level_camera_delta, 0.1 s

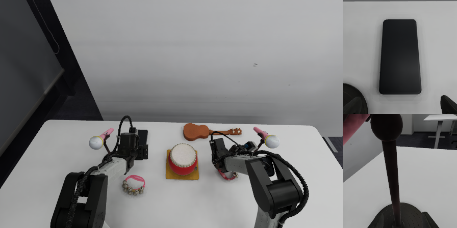R 369 737 417, 93 18 32, 32 5 -95, 44. L -180 769 465, 1 73 68, 100 0 -2, 93. Camera 840, 0 74 67, 100 0 0

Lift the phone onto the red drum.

R500500500500500500501 L499530520497500500501
